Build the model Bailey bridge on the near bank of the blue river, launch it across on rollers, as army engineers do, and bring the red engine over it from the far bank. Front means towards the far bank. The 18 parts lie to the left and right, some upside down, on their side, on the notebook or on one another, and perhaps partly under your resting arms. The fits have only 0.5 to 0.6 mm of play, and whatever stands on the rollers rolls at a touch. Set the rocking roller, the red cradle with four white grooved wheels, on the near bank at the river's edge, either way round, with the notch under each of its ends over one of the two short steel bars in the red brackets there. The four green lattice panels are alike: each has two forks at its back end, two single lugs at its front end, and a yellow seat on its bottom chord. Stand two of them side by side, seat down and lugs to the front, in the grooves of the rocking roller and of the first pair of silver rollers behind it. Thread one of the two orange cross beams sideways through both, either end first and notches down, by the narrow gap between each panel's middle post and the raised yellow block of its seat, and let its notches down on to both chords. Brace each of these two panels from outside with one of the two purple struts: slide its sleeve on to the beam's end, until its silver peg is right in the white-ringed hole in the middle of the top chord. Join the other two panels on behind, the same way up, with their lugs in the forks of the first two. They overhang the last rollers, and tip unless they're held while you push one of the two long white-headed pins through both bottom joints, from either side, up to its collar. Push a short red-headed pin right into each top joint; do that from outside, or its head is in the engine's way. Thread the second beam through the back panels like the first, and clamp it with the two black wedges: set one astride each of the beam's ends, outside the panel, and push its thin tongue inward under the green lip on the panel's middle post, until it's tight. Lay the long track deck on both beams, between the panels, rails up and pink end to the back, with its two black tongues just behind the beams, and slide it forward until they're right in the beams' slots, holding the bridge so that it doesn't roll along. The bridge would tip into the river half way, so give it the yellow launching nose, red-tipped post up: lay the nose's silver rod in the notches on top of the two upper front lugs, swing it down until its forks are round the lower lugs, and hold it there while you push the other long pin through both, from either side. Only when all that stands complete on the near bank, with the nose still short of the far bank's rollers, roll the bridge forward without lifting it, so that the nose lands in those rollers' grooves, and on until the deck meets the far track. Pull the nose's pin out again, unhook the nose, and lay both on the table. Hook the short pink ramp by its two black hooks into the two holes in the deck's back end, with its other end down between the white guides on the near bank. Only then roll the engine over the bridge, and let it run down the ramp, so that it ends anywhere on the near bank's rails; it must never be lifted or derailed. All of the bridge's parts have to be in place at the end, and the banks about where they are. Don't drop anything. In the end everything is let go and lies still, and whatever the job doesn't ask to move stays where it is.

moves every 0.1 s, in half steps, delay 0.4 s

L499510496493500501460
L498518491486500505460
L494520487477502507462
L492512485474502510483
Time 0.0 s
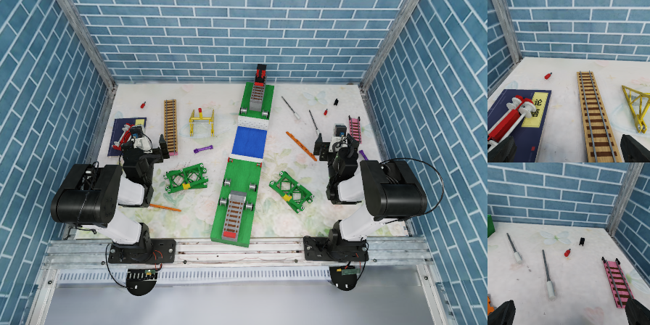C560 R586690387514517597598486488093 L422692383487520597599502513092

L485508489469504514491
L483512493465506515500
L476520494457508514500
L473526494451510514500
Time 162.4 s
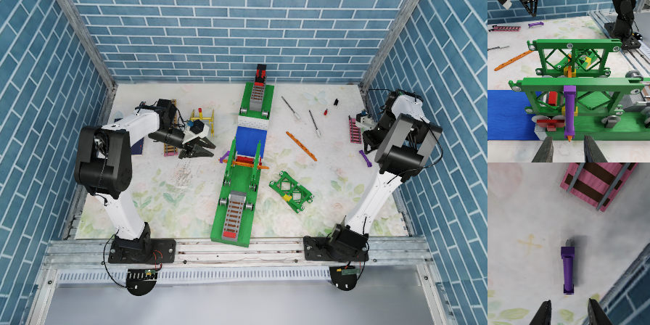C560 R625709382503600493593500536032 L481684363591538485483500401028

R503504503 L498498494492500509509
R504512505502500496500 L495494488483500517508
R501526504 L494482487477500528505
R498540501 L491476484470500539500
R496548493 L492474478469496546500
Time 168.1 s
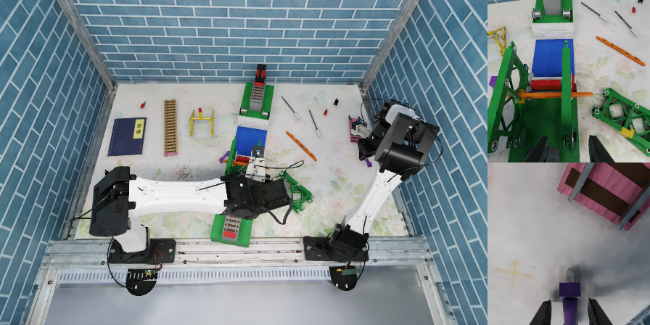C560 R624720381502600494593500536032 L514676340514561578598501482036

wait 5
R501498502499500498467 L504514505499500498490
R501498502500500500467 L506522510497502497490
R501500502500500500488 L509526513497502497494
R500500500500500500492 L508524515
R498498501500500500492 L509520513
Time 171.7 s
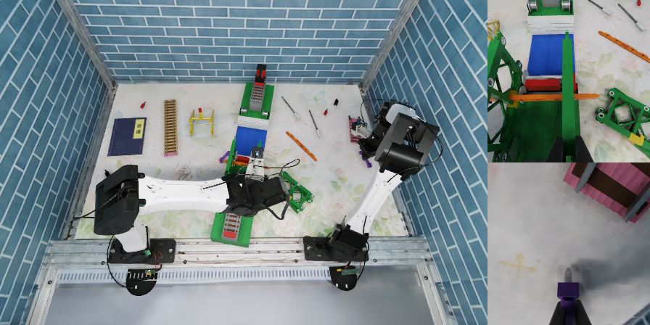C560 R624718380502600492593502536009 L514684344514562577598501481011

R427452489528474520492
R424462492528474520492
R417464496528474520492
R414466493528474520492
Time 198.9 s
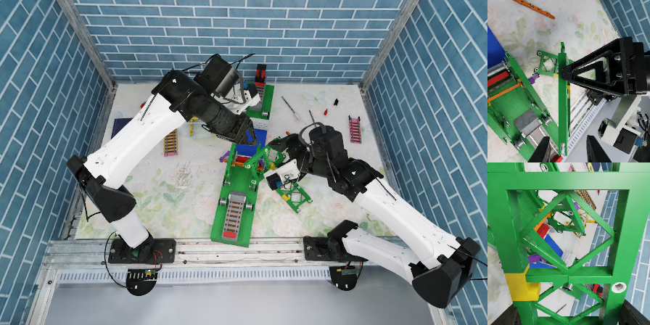C560 R526665349436556553466418545078 L510644347562578502565450442033

R494458511511502509490
R494458511511502509490
R492460509511502509490
R494468508509500508490
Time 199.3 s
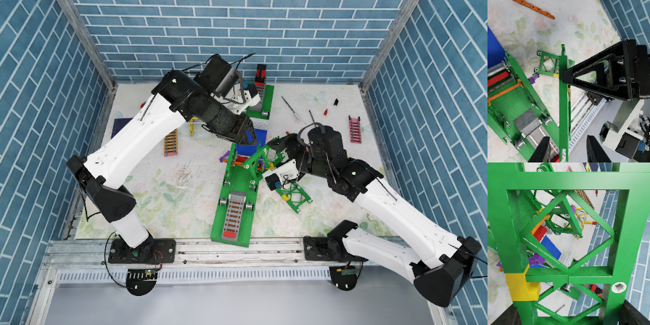C560 R526664349436555553466417545078 L510644347562578502565450442033

R494478505508500506490
R497486503505500503490
R497492500
R499496498
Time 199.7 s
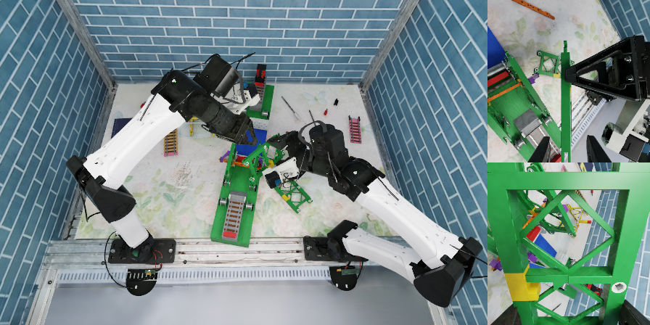C560 R525661350435553555468416543078 L510644347563578503565450442033

hold
hold
hold
hold
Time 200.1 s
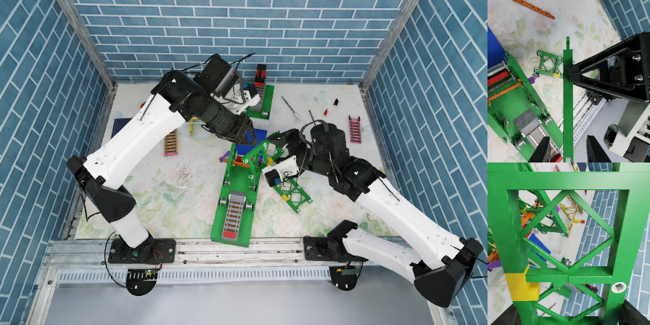C560 R525659351435550557470414541078 L510644347563578502565450442033

L507502502
L513504502503502497500
L521514503
L527522503
L530520503
L531514502
L528506502505502496500
L525504502
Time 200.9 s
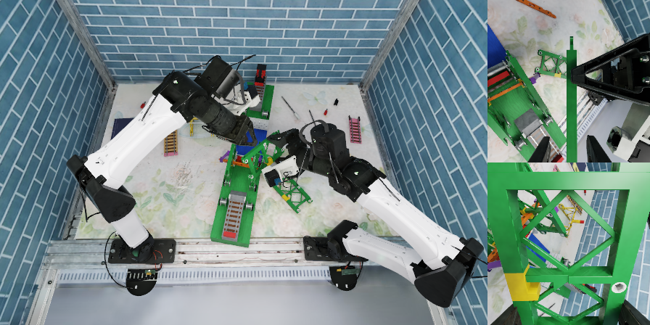C560 R525659350435550557470414540078 L510646347562579502565450443033

L524506503
L524512500
L521514500
L520514499499502498500
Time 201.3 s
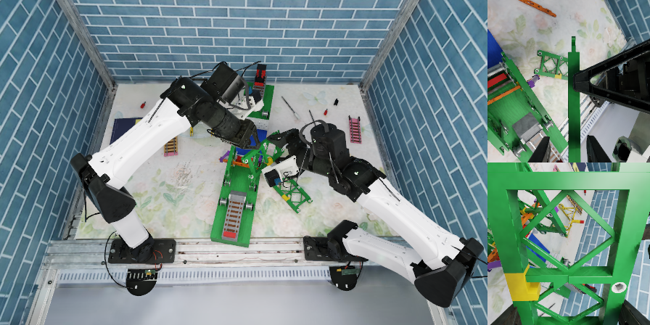C560 R525659350435550557470414540078 L512649347562579502565451442033

L517506498
L516502500
L516502500
L516504500
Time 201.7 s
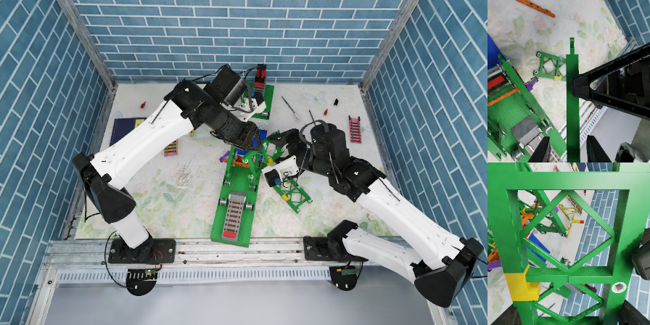C560 R525659350435550557470414540078 L514651347562579502565451441033

L516502500
L513504499
L510504502499500498468
L507506502497500500468
L506506500498500501487
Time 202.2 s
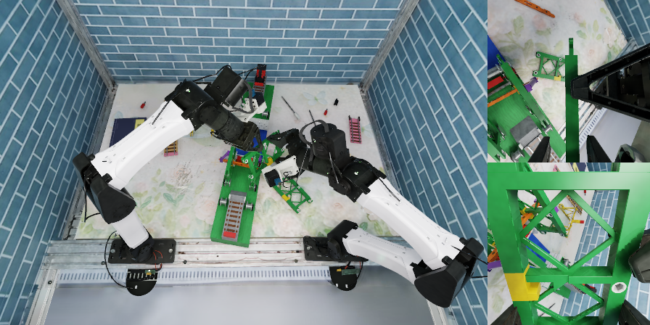C560 R525659350435550557470414540078 L515651347562578502564451441033

L506506500497500500490
L506504500498500501490
L503504500500500500490
hold
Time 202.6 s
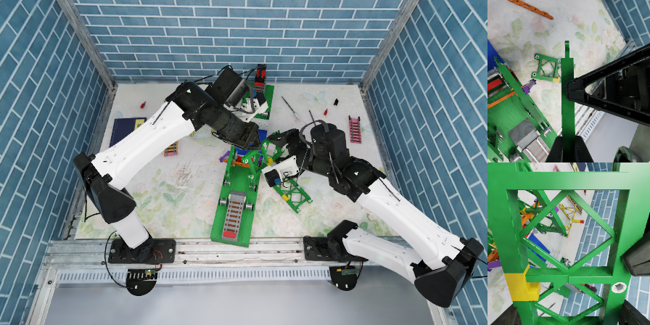C560 R525659350435550557470414541078 L515651347563578503564451441011

R497498503
R497498503
R497498503
R497498503
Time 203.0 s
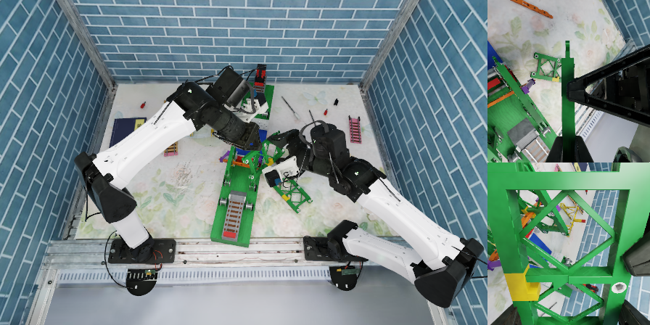C560 R525659350435551557469414541078 L516651347563578502564450441011

R497498503
R497498503
R496496501
R496496501
R496496501
R496496501
R497496500
R497496500
R497496500501498502515
R497496500501498502515
R497494500501498502514
L497496500
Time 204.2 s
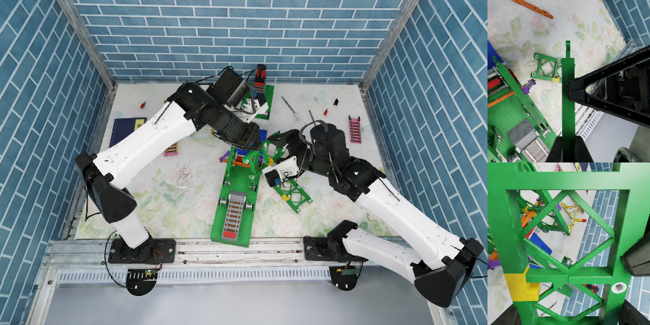C560 R525660350435551557469414541078 L516652347563578502564450442011

L497494500
L497496500
R503502497 L497496500
R506504498 L497496500
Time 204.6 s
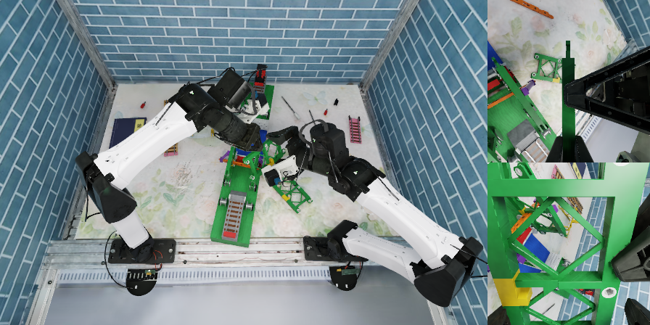C560 R524659351434550557469414540092 L516652347562578503564451441011

R509504495497502497500 L497496500
R513504494 L497496500
R518502484495502497500 L497496500
R526500478493502495500 L497496500
R535490470493500495500 L497496500
R545486463496502495500
R545486469496504495500 L496502501
R540490473498504494500 L494506502
R530520482491504489500 L497502503
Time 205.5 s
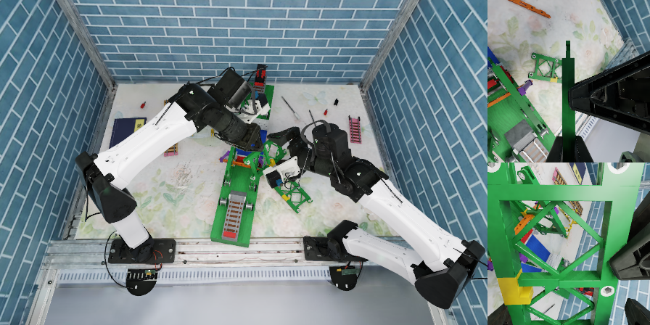C560 R525657349434550556469414540092 L517651346563577501563449441011

R522540489487504488500
R518550493484506485500
R517550495485506486500
R517548498485506486500
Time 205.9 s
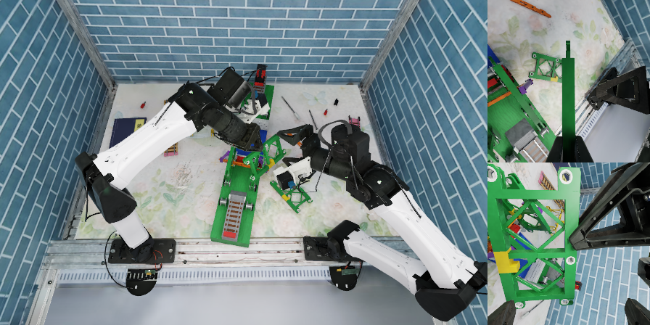C560 R530647345431542559474410534092 L516651346563578502564450441011

R517546498487506488500
R516542500487506488500
R513536499491506489500
R508530501493504492500
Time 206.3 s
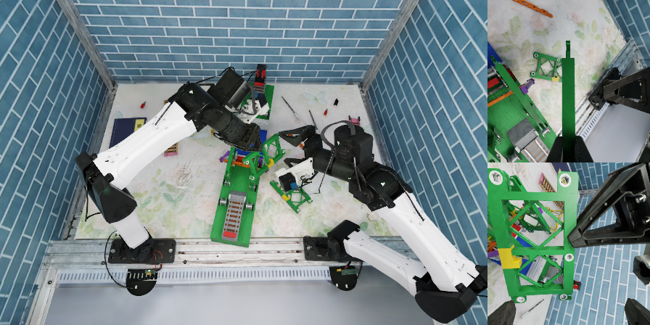C560 R530647344431543558474410535092 L516652346562578502564451441011

R504520502496502495500
R501508502
hold
hold
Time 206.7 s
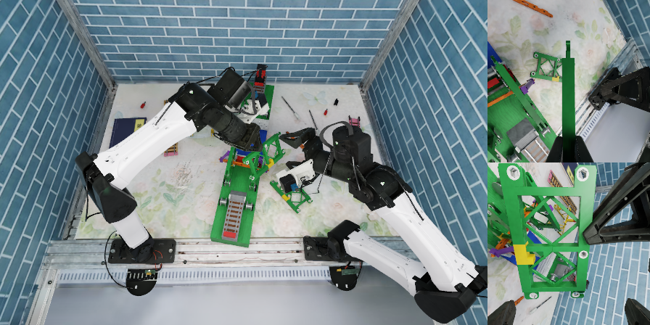C560 R532651343433548557471413539092 L516652346562578502564451441011

hold
hold
hold
hold
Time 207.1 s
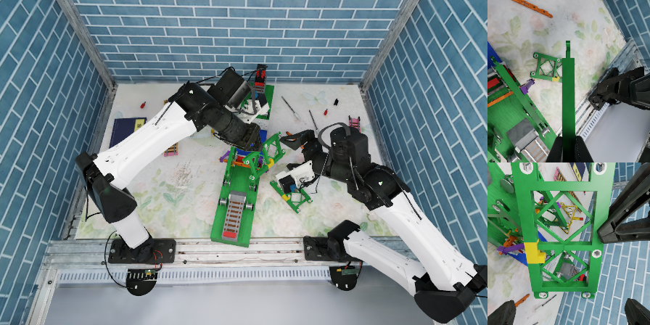C560 R533653344435550557469414541092 L516652346562578502564451441011

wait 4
R504494499497506503460 L486500502497500503490
R511490498491510505460 L473500505495500507490
R521482503484518509463 L445496513494498511490
R528472508479526516483 L422494517489496515490
R525472507481524514491 L425496512489496515490
R525482510479524516500 L424492508490494516490
R527490513478524517500 L423488506490494516490
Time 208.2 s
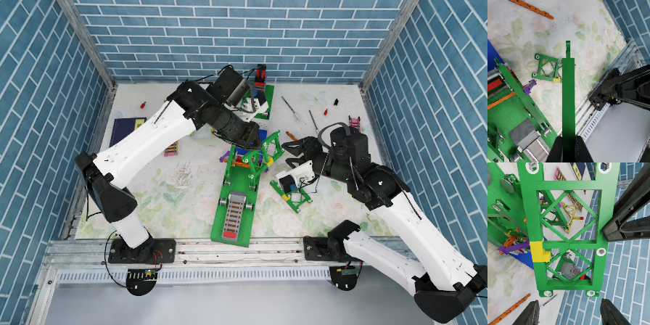C560 R533653344435551557470414542049 L515651348562578503564451441011

R529492518478524517500 L419484510492492518490
R528492523479524518500 L421474522499486517490
R528492526479524521500 L427468526507482518490
R524494524482522521500 L442470524509482516490
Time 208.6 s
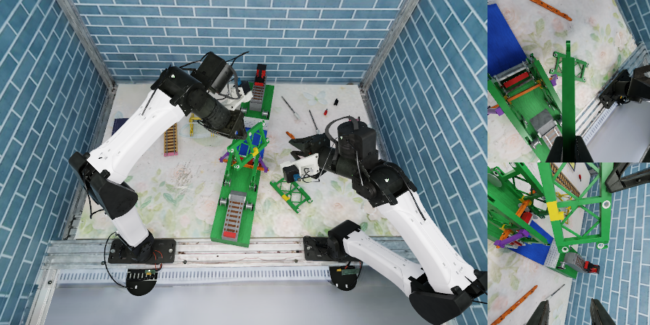C560 R537650347440551562482416551036 L504647353558581506570454445011

R529500530481526524500 L451464517514474517490
R533502538481530527500 L458462513517468517490
R541508549478534530500 L465474478514460519490
R540516555477534531500 L472482447511454522490
